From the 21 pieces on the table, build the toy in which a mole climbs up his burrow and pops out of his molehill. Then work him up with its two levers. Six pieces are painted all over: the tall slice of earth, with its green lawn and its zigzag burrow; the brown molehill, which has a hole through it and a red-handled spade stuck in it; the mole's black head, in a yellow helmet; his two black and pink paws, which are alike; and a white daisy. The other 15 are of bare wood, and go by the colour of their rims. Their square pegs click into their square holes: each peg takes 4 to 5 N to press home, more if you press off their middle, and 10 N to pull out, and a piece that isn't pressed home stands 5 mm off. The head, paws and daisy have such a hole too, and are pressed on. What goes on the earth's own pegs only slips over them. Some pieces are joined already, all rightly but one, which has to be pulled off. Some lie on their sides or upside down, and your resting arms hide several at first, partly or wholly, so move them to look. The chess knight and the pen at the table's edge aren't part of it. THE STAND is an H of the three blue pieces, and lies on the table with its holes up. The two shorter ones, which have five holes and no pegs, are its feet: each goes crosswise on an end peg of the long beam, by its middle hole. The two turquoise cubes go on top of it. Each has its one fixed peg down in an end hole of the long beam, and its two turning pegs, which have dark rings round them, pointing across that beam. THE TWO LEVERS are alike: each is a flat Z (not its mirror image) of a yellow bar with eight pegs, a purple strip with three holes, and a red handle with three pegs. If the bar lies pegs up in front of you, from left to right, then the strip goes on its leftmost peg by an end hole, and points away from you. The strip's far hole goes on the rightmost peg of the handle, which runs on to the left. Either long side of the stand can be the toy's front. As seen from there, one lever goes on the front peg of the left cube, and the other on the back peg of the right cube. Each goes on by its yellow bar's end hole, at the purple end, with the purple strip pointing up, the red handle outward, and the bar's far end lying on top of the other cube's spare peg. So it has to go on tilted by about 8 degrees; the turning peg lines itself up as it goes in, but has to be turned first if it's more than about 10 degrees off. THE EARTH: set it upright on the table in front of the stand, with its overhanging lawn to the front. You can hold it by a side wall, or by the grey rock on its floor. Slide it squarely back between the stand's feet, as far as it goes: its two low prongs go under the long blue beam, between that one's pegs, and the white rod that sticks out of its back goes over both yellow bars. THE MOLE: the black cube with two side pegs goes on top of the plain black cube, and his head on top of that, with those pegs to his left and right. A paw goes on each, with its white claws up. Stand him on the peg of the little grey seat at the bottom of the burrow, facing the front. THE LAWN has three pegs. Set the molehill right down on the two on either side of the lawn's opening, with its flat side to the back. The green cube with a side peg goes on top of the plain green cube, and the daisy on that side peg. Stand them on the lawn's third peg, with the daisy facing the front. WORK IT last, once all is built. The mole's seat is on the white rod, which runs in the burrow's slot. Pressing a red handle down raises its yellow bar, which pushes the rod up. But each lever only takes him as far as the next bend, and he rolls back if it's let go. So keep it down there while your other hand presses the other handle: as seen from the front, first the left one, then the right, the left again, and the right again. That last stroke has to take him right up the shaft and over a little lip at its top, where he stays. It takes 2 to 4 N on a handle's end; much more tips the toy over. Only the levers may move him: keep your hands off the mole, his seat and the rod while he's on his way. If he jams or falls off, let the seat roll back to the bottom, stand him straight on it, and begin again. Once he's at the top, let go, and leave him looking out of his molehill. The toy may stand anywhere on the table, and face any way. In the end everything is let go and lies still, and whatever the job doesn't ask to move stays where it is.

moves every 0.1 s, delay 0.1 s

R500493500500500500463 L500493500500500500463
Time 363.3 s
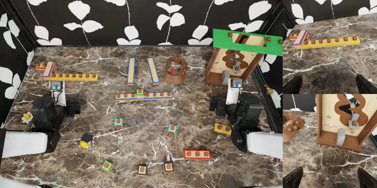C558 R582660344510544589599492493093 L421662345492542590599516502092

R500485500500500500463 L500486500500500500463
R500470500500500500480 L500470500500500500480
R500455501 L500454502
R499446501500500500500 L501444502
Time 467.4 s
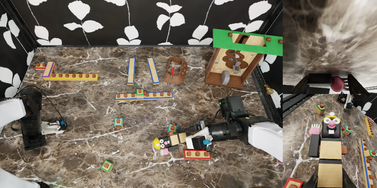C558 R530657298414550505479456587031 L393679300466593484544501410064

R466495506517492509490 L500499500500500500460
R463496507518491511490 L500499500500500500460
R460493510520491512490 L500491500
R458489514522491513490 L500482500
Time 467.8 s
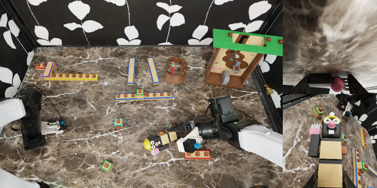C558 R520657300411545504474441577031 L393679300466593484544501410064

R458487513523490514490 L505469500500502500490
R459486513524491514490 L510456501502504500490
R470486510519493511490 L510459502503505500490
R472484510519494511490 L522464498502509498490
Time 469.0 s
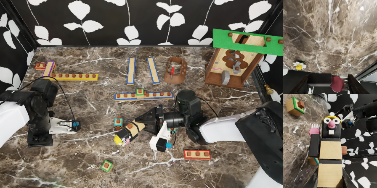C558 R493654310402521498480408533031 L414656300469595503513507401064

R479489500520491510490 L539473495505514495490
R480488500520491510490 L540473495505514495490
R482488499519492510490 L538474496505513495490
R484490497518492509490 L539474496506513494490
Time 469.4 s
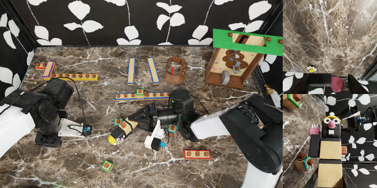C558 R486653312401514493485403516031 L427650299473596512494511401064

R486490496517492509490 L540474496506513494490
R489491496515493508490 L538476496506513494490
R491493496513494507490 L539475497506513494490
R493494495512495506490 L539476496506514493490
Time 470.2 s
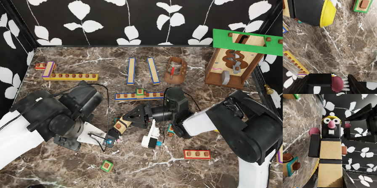C558 R482651312401507486493400495031 L451639298488595527463521410064

R496496496505498503490 L540481498505514494490
R496496496504498503490 L540482498505515494490
R497496496503498502490 L538482499505514494490
R497497496503499502490 L533491501505512494490
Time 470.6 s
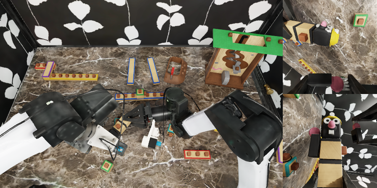C558 R482651312401506485495400493031 L462635296496595531450525417064

R497497496502499502490 L528499503505509494490
R497497496 L526503503504508494490
R497498496 L519503502503506496490
R497498496 L514506502502504497490
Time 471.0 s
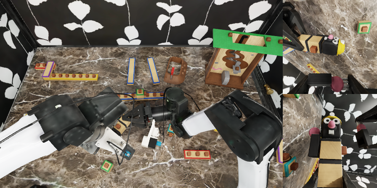C558 R482651312401506485495400492031 L468636296501594534444529422064

R497498496 L511507502502503497490
R497498496 L509508501502502497490
R497498496 L509507501502502497490
R497498496 L509506502502502496490
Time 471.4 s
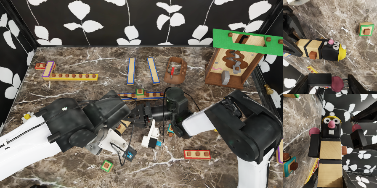C558 R481651312401506485495400492031 L470639297501594534443529423064

R498499497 L509505502502502496490
L509505501502502497490
L508502501502501497490
L508499501502501497490
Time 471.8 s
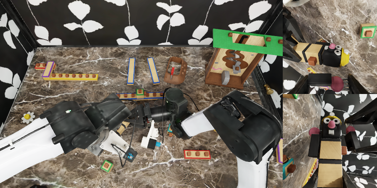C558 R481650311401505484497401491031 L470642297502594534442529424064

L508498501502501497490
L507498500501501497490
L507498500501501497490
L506498500501501497490
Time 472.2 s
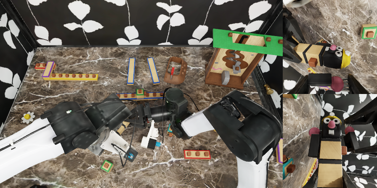C558 R481650311401505484497400491031 L470642297502594535443530424064

L506498500501501497490
L506498499501501498490
L506498499
L506498499
L506498499
L506498499501501497490
L506497499501501497490
L505498500
L505498499
L504498499
L504498499
L504498499
L504498499
L504498499
L504498499
L503498499
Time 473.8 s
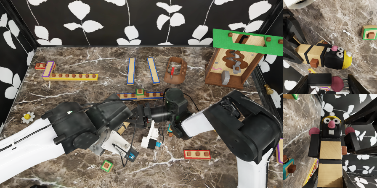C558 R481650311401505484497400491031 L471642297503594535442530424064

L502498500
L501498500
L500497500
L500498500
L500498500
L500498500
L500498500
L500498500
L500498500
L500498500
hold
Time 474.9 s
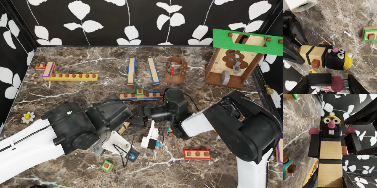C558 R481650311401505484497400491031 L472642297505593535442531424064

hold
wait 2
L503502501501498502490
L505505502501496504490
L504505503501496504490
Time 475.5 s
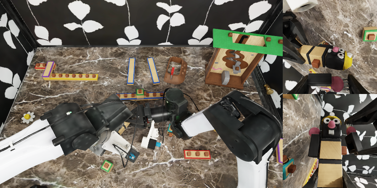C558 R481650311401505484497400491031 L472642297505593535443532424064

L502506505501497503490
L500505506502497502490
L500504506502498501490
L499506506502498502490
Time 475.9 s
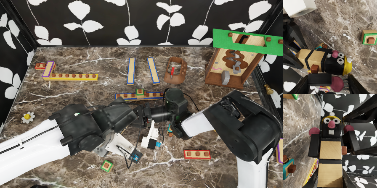C558 R481650311401505484497400491031 L474643297503594535443530423064

L498509505501498502490
L498509505501498502490
L498509505501499503490
L498507504
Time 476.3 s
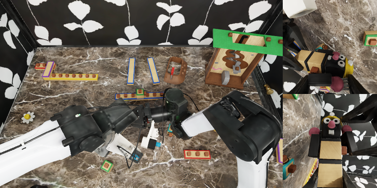C558 R481651311401505485496400491031 L474645297504593535444531423064

L498506504
L498506504
L498506503
L498506503
L498506503
L498506504
L498506504
L498505503
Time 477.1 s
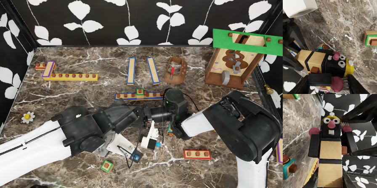C558 R481651311401505485496400492031 L474645297503593536444531424064

R500498499 L498505503
R500498499 L498505503
R500498499 L498505503
R500498499 L499505502
R500498499 L499505502
R500498499 L499505502
R500498499 L498504501
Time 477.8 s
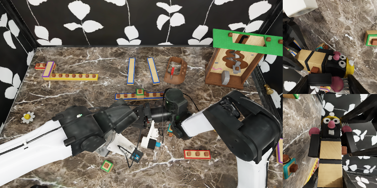C558 R481651311401505485496400492031 L474645298503593536444531424064

R500498499 L498504501
R500498499 L498504501
R500498499 L498504501
R500498499 L498504501
R500498499 L499504500
R499498498 L499504500
R499497498 L499503499
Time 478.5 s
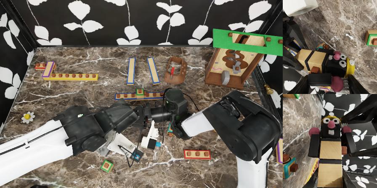C558 R481651311401505485496400492031 L474646298502593537444532424064

R499497498 L499503499
R499497498 L499503499
R499497498 L499503499
R499497498 L499503499
R499497498 L499503499
R499497498 L499503499
R499497498 L499503499
R499496499 L499502499
R499496499 L499502499
R499496499 L499502499
R497496494501497501490 L510499504501498497490
R496495490502496501490 L519497509502497494490
R496495489502495502490 L522496510503496493490
R496492488502495502490 L519494511504502493490
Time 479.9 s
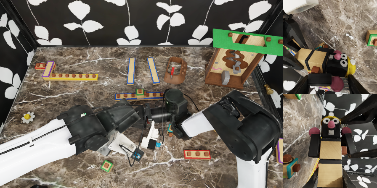C558 R481652311401507486494400493031 L474647298500593536444530423064

R495490489503494503490 L517492511505509493490
R496489496503498503490 L518493505502504492490
R496489502503500503490 L520495500499499491490
R497489505503502503490 L519496496498494491490
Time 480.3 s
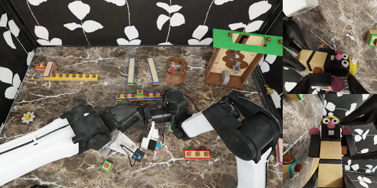C558 R481653311401507486494400493031 L475647299500593536442530424064

R497491505502502502490 L514495498499501493490
R497491505502502502490 L512495499500510494490
R497491502502501502490 L513494501500507493490
R496491499502499502490 L515493503501501492490
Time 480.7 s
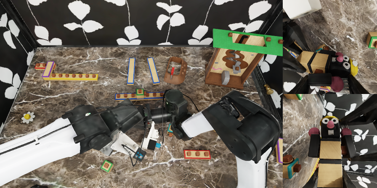C558 R481653311401506486495400493031 L475647299500593536443530424064

R496491497502498502490 L517492504501495491490
R497492497 L514492504501497492490
R497493498 L510493504501499494490
R498493498 L509493504501500494490
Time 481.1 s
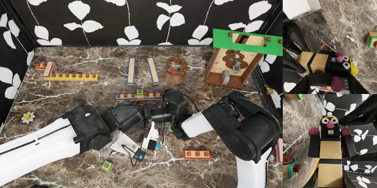C558 R481652311401506486495400492031 L475647299500593536443530423064

R498493498 L509493504501500494490
R497493498 L510493503501501494490
R497493498 L510493503501501494490
R498493498 L510493503501501494490
R498493498 L510493503501500494490
R497493498 L510493503501500494490
R497493498 L510493503501500494490
R497493498 L510493503501500494490
R497493498 L510493503501500494490
R497493498 L510493503501500494490
R498493498 L510493503501500494490
R498493498 L510493503501501495490
R498494498 L510494503501500495490
R498494498 L509494503501500495490
R498495498 L509495503501500495490
